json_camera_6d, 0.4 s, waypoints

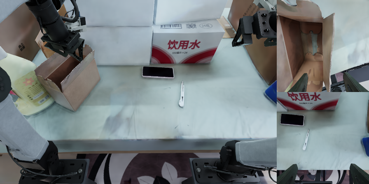R 323 -141 414, 1 17 99, 100 -1 -1, 92. L -234 -128 519, 6 51 86, 93 29 -24, 63. Camera 558, 0 -61 -79
{"right": {"position": [0.323, -0.141, 0.414], "rotation": [-0.011, -0.985, 0.170, 1.000, -0.012, -0.005], "gripper": 0.092}, "left": {"position": [-0.234, -0.128, 0.519], "rotation": [0.371, -0.811, 0.452, 0.927, 0.291, -0.239], "gripper": 0.063}}

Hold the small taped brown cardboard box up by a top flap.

{"right": {"position": [0.323, -0.141, 0.414], "rotation": [-0.011, -0.985, 0.170, 1.000, -0.012, -0.005], "gripper": 0.092}, "left": {"position": [-0.231, -0.122, 0.530], "rotation": [0.375, -0.811, 0.450, 0.925, 0.294, -0.241], "gripper": 0.058}}
